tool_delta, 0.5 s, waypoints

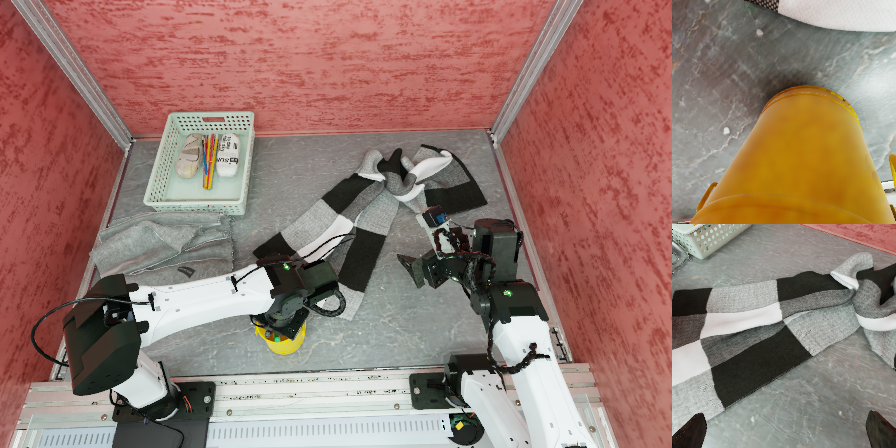R 172 677 343, -49 58 66, 80 0 59, 93. L -123 786 217, -18 98 4, 87 18 -45, 11. Camera 868, 0 86 51, 100 0 0

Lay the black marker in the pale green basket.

R500500500500500500499 L462472369471526501494
